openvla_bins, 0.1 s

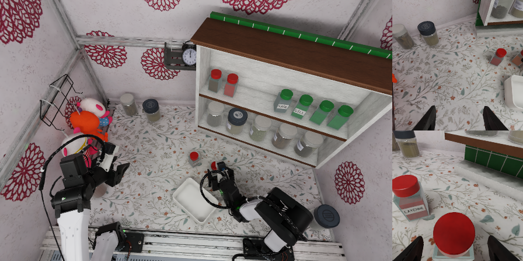R 97 184 978, -26 -56 79, 96 -23 15, 74. L -282 120 779, 37 -29 88, 88 40 -24, 57. Camera 982, 1 -57 -82

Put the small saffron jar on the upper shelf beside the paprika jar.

127 129 131 128 127 127 202 128 128 128 128 128 128 159
